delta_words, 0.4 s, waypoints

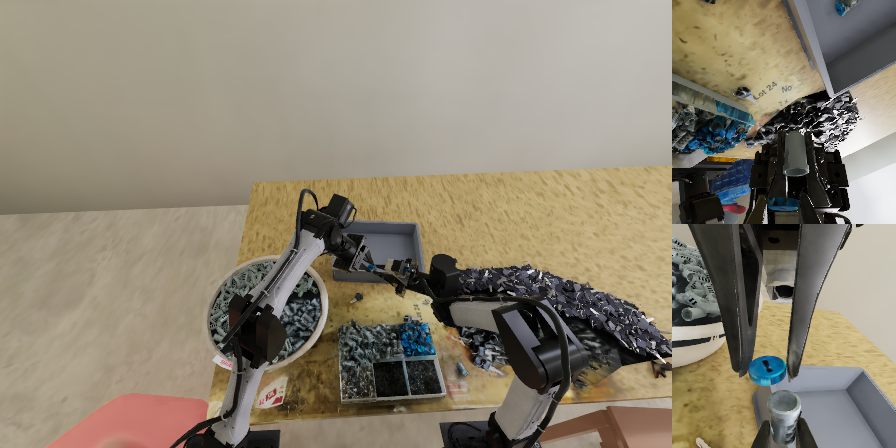R 102 733 469, -89 13 44, 37 -37 85, 13. L 72 692 456, 64 77 1, 42 -36 83, 16. Camera 896, -2 75 66, 100 2 0

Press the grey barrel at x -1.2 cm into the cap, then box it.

R close 5 L right 7 down 6 away 8 tipaway 1 close 4
